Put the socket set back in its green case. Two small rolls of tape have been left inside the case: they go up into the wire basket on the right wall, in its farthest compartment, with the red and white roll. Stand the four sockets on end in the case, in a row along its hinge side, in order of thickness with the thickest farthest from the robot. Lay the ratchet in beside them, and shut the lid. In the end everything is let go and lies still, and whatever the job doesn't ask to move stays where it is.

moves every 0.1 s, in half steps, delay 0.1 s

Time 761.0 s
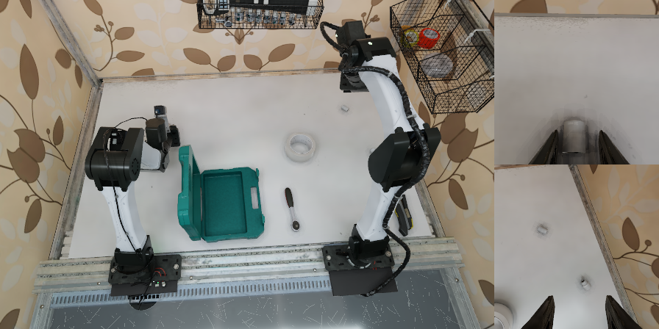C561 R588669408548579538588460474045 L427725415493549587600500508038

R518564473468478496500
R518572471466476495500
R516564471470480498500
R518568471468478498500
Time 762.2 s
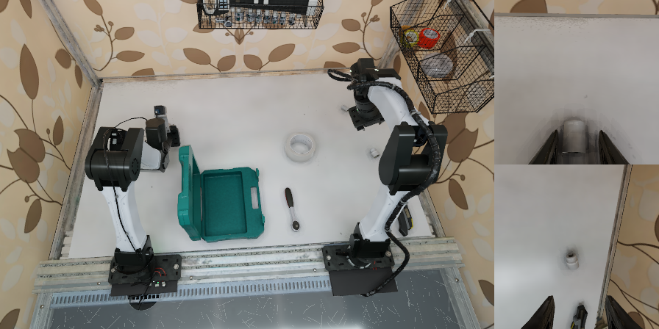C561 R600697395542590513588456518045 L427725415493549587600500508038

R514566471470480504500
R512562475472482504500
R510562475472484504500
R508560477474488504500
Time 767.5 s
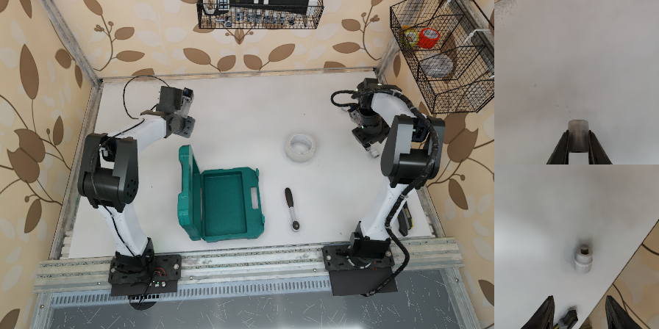C561 R605713388538592497585466541045 L448709406504583555593517467019

L555498438456532527500
L553510430456532529500
L552512426456532531500
L548510419458532531500
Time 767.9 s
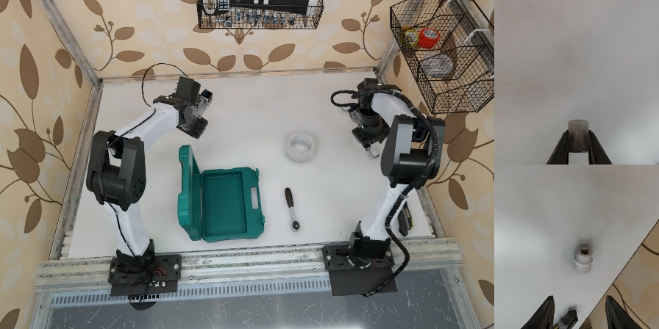C561 R605713388538592497585466541045 L458708398503592538584519449019

L548504417460532531500
L545504411462532531500
L541504405461532533500
L536506396461532533500
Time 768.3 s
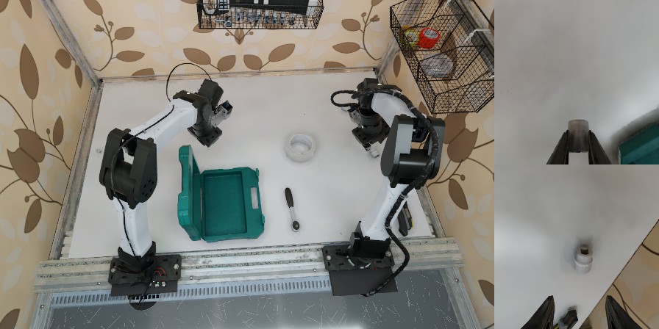C561 R605713388538592497585466541045 L469708387497597522571518432019

L532508390461534533500
L521510379462534531500
L514510373464534529500
L498514369464530527500
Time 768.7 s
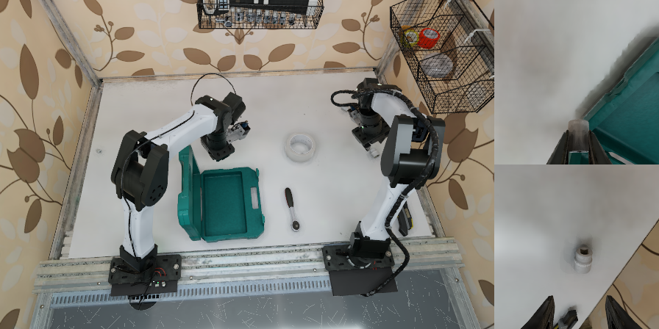C561 R605713388538592498585466541045 L477709371488599508555514417019

L482518364466528526500
L471508376470522522500
L472496392477520514500
L476490414481514509500
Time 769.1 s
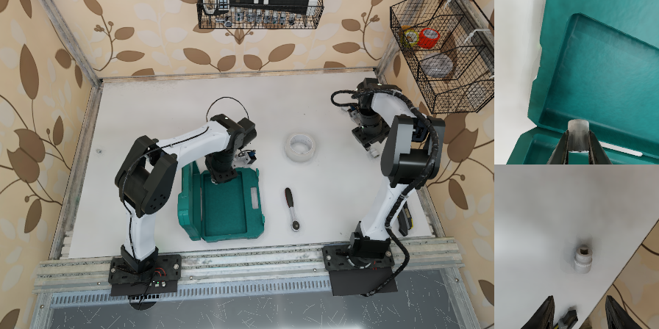C561 R605713388538592498585466541045 L475714353477597496542506409019

L479492426483512507500
L482492443485508507500
L485490455488506505500
L488488467492504505500
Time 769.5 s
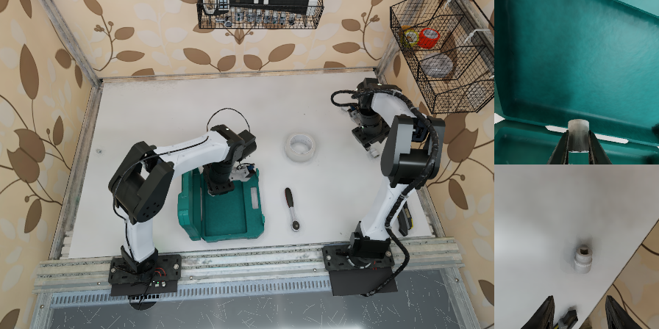C561 R605713388538592498585466541045 L474715346475597492538502407019

L488486475494504506500
L490484479494504504500
L490484479494502504500
L489484481494502504500
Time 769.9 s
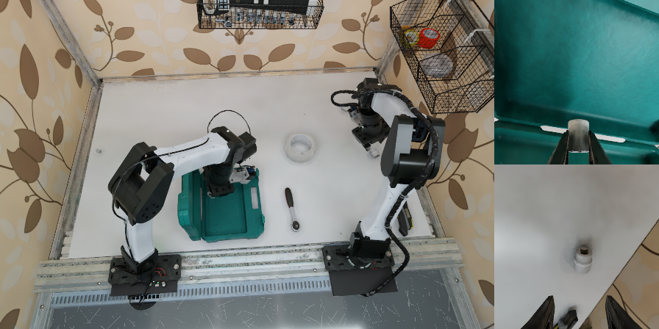C561 R605713388538592498585466541045 L474715345475597492537502407019

L489484481494502506500
L489488483496502506500
L493492487
L494494494
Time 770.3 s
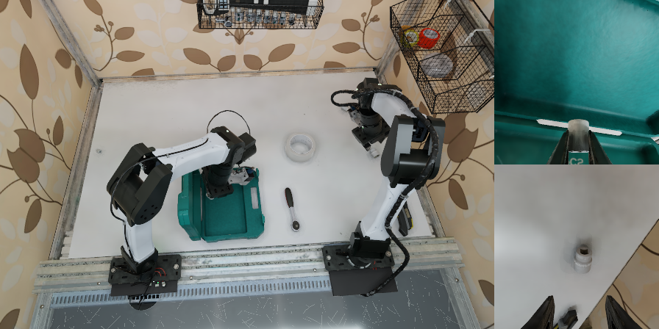C561 R605712388538592498585466541045 L473714343474596490536500407019

L496498498
hold
hold
hold
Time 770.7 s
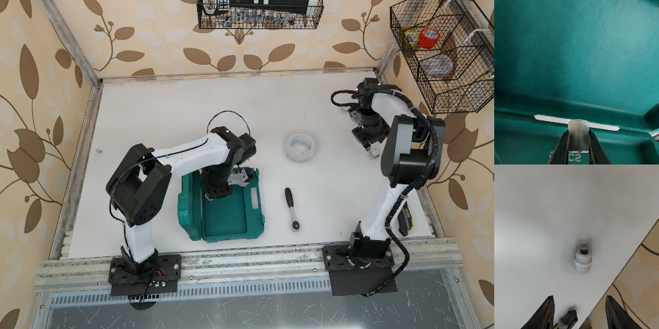C561 R605712388538592498585466541045 L472713342473596490536500407019

L502516502
L502530502
L504528504
L506532506
L507534509
L506534506
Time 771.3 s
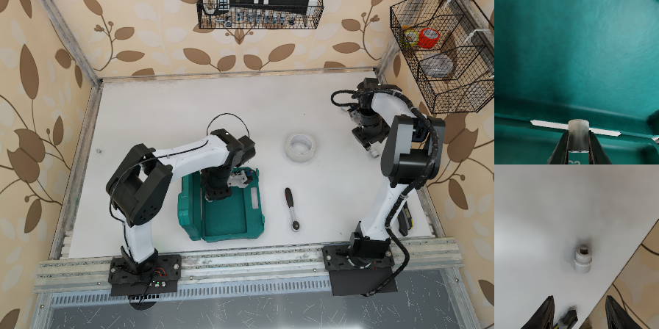C561 R605712388538592498585466541045 L472716342473596490536500407019

L506534506
L506536506
L506534504
L504532504
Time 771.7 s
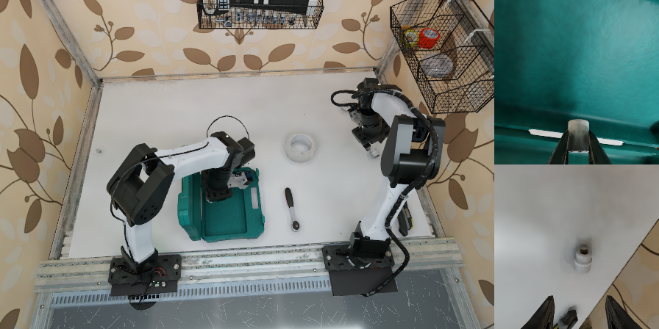C561 R605712388538592498585466541045 L472719342474596490536501407019

L504530504
L504530504
L504530502
L504530502
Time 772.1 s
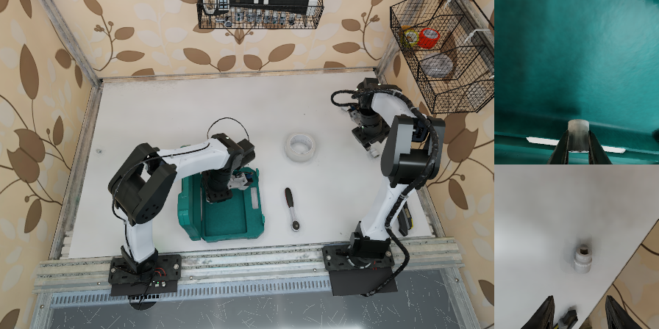C561 R605712388538592498585466541045 L472720342474596491536501407019

L502530502
L502526502
L504522502
L504520502
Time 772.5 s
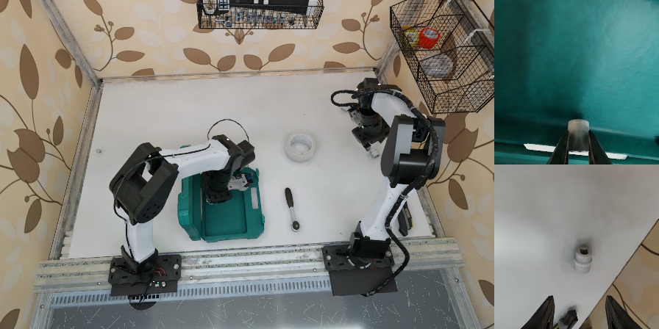C561 R605712388538592498585466541045 L472721342474596491536501407019

L502520502
L502520502
L502516502
L502508500
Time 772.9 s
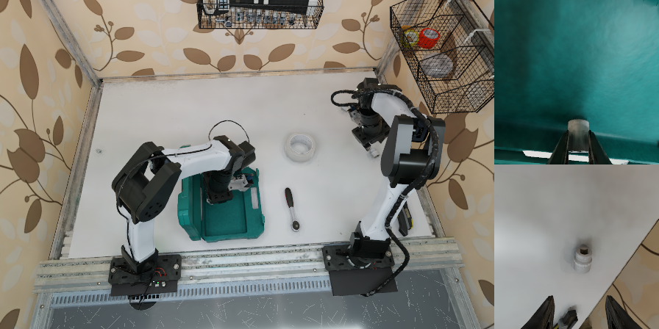C561 R605712388538592498585466541045 L472723342474596490536500407019

L502508502
L502508502
L500508502
L500508502
L500508502
L500508502
L500508502
L500508502
L500508502
L500508502498500500514
L502508502498500500513
L500506500500500500508
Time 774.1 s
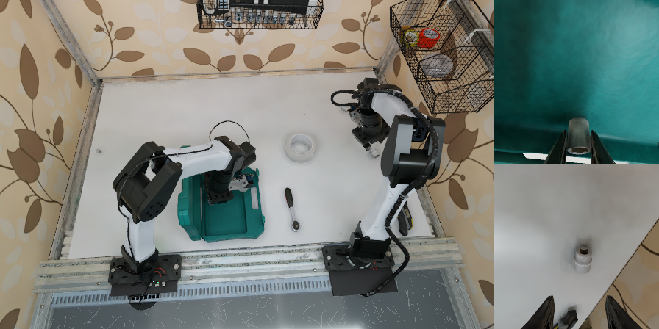C561 R605712388538592498585466541045 L472725342472596490536500407031

L502494500
L500488500
L500488502
R506512502488506501500 L500468500
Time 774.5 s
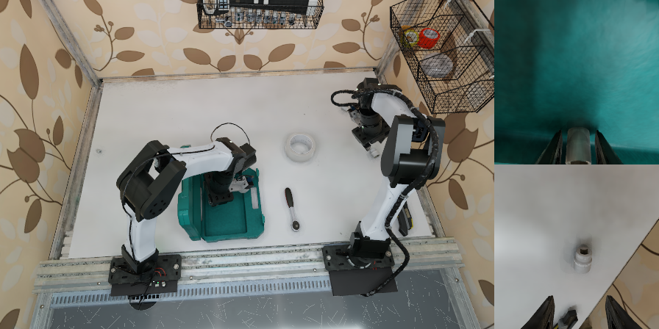C561 R605712388538592498585466541046 L472725342472595489536500407031

R514522505478510502500 L502450500
R518536503466516503496 L502434500
R519558487453518507500 L504426502
R516564473447520506492 L500426500
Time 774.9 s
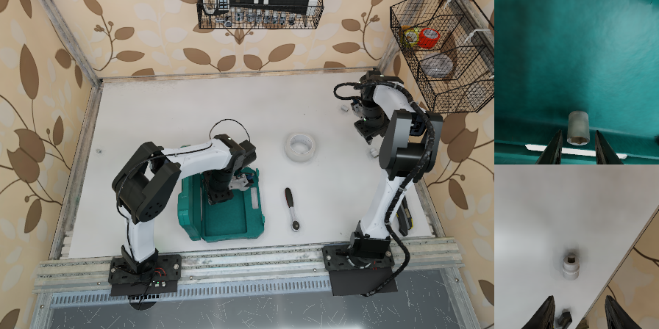C561 R608713394537592491587469539043 L473719343473596491536501407031

R514556469447520508494 L496428498
R506548468457516507500 L500424504504494498500
R501544466467510506500 L507422511510488495500
R493538461476506504500 L513412519517482493500
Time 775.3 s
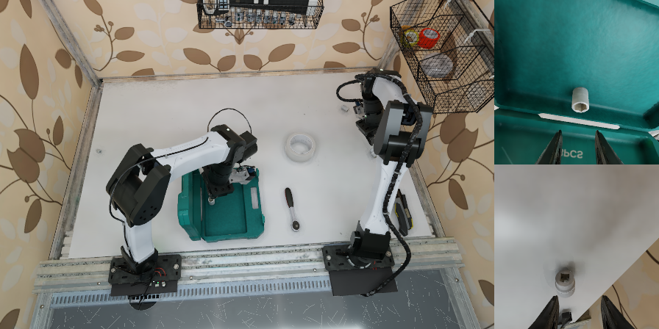C561 R612719395535590475590475537038 L474709344475596492537502407031

R490536467482504505500 L514406525521478492500
R492536471482504505500 L509424519519480493500
R492540471482504505500 L505424518519478493500
R492542473484504505500 L500418522521476494500
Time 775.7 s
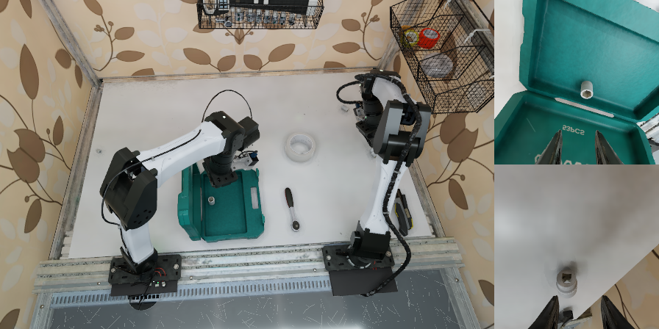C561 R612719394535590474590476537038 L477698347481598498545507411031

R492542473484504505500 L504414528525476492500
R492544473484504505500 L497406534529474490500
R492546473484504503500 L489404535529470490500
R492546473484504503500 L486414533527472492500
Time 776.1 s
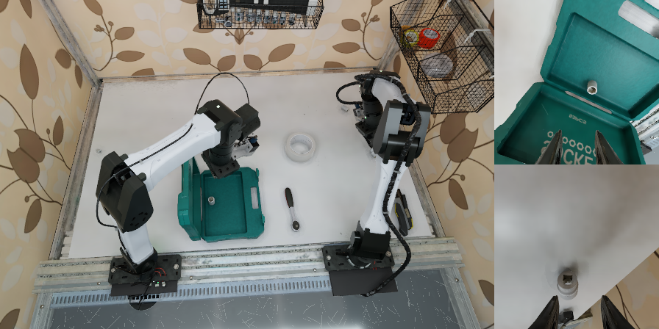C561 R612720394535590473590476537038 L479686351486599508554514417031

R492546473484504503500 L475416536527468490500
R492544475486504503500 L465416536529466490500
R494542475486504503500 L468426532525468492500
R492540475486504503500 L455428535527466490500
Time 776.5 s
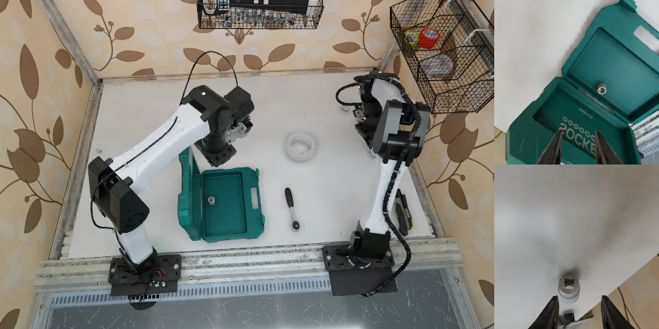C561 R612721394535590473590476536038 L475675356489598517567520428031

R492538475486504503500 L445432534527464490500
R492538475484504503500 L448442530525468492500
R492538475484502505500 L439444532527466492500
R494532477486502503500 L433450533527466492500
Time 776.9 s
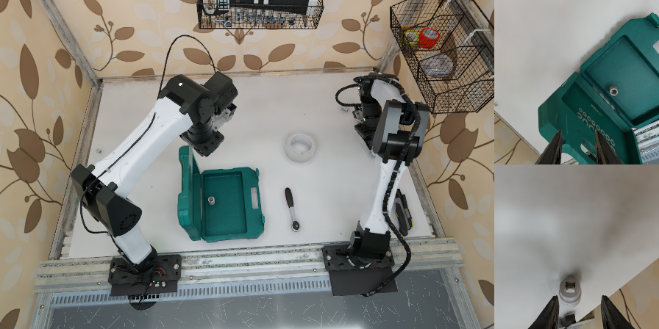C561 R611724393534589471590477536038 L468668359490597524577523441031

R493518481490502503500 L435458533525468494500
R497502490 L427468535525466494505
R498496496 L425480535525464494505
R498496496 L429488535522466496500
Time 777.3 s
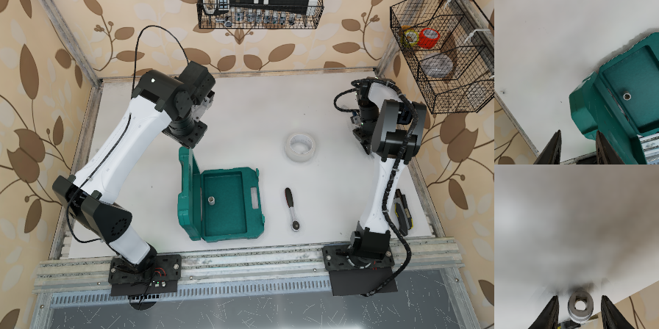C561 R611727391533588467591480536038 L456663362488595529587524456035

R500496498 L427492537524466496500
L427498541528464496500
L433500539526468496500
L431504543528466496500
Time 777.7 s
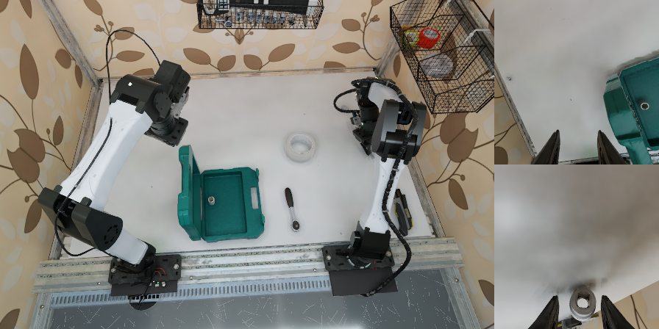C561 R611726390532588466591481536038 L444665364484593532593525474035

R502498504 L430510547530464496500
R502498504 L435512543528466496500
L432516545530466496500
L432518549532466496500
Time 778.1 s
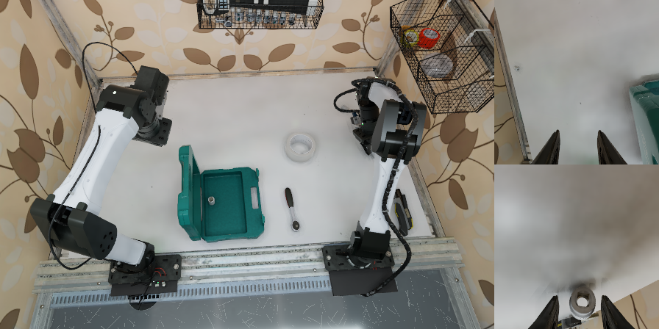C561 R611726391533588466591480536038 L433670367480591536596525491035

L432518547530466498500
L432518549532466498500
L430520551534464499500
L430520547534466501500
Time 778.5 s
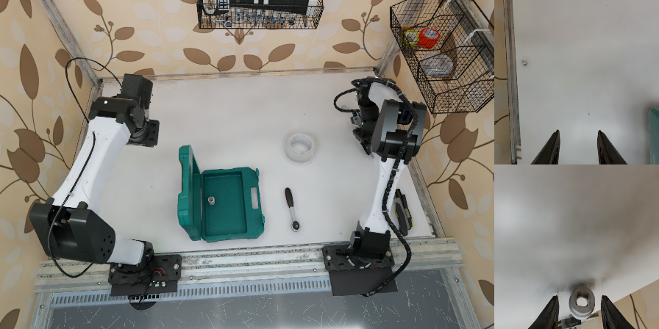C561 R611726391533588466591480536038 L423678370475589538597523509035

L428520549534464501500
L428522551536464501500
L428520549536464501500
L426524547536464503500
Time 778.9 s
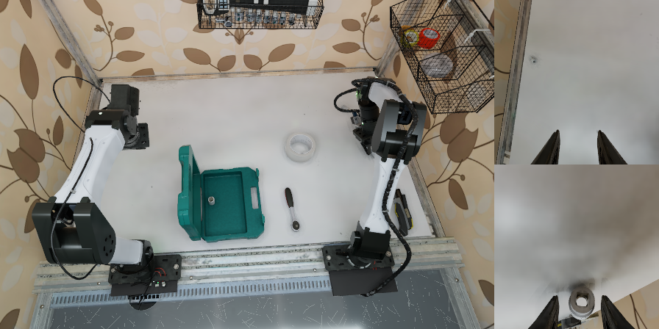C561 R611726391533588466591480536037 L412686372469587539594521527035

L424522550538464503500
L424524548536466505500
L422528550536464505500
L420534550534464505500
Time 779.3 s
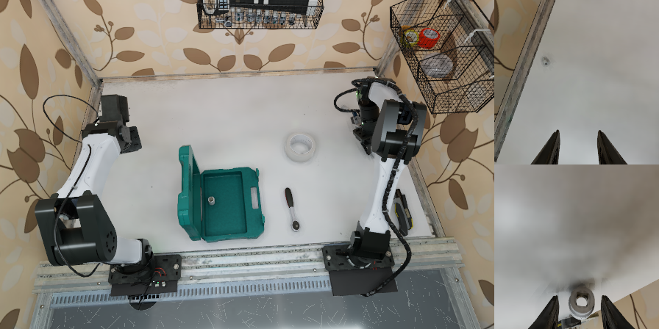C561 R611726391533588466591480536037 L402694375463582543588517543035

L422534546534464505500
L418532544534464505500
L420528544536464505500
L429522543534468505500
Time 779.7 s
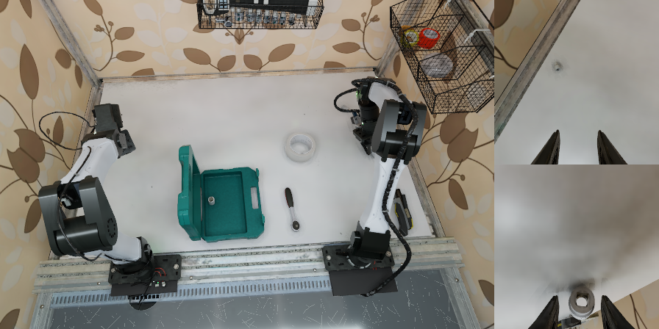C561 R611726391533588466591480536037 L392703377456579543580512559035

L435516539532472506500
L443510536530476506500
L447506532526478506500
L456504527522480506500
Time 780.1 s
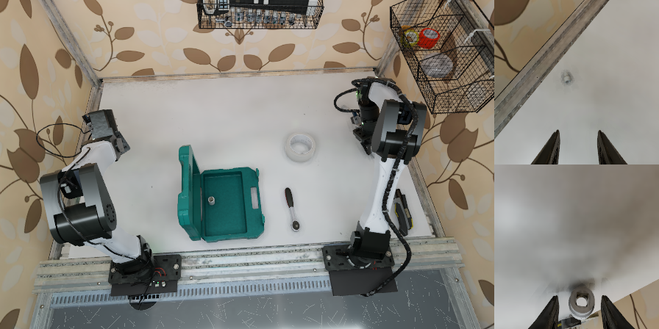C561 R611726391533588466591480536037 L385708380452576544573507568035

L460502523519482507500
L464500519518484507500
L465502517516486507500
L465502515516486505500
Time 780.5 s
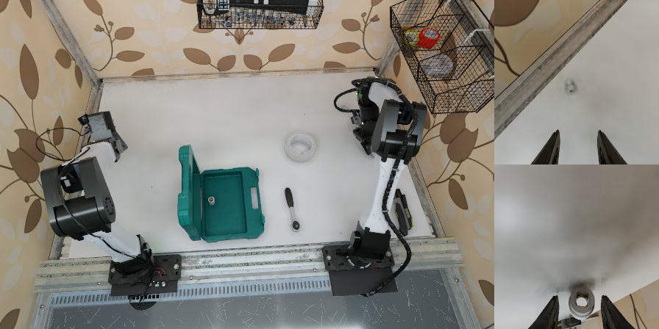C561 R611726391533588466591480536037 L382710381449574545570504572035

L469500514514488505500
L471500514514488505500
L473500514512488505500
L475500512512490505500
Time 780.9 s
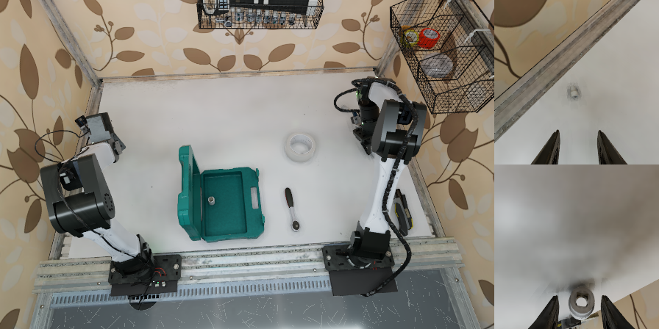C561 R611726391533588466591480536037 L380712382448573545567502574035

L477498510510492507500
L479494508510492507500
L483494509508492507500
L483494509508494507500
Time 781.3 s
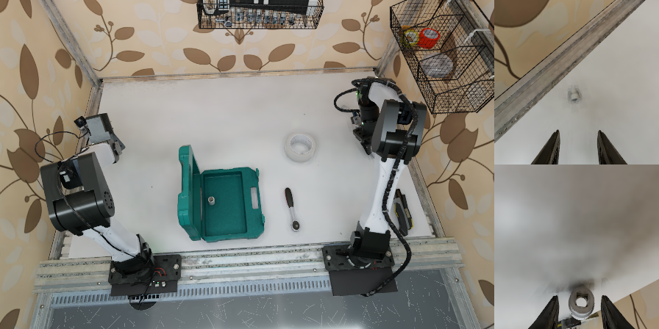C561 R611726391533588466591480536037 L379712382448572545566501575035

L483494509508494505500
L485496507506494504500
L490496505504496502500
L494496504
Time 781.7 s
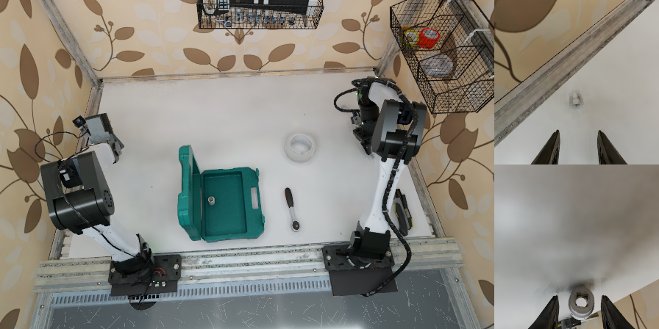C561 R611726391533588466591480536037 L377712383445570546565501576035

L498496502
L498496502
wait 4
R500500500500500500495
R500500500500500500495
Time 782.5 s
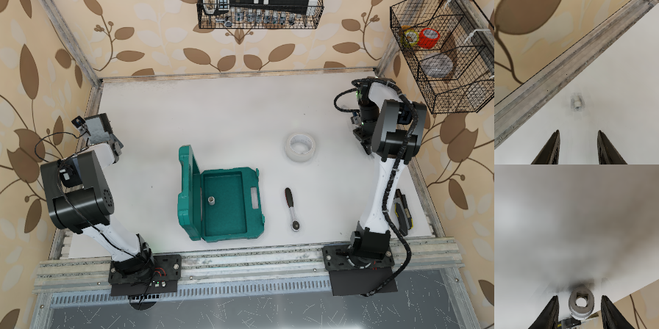C561 R611726391533588466591480536035 L377712383445569546564501577035

R500500500500500500492
R500500500500500500492
R500500500500500500492
R500500500500500500492
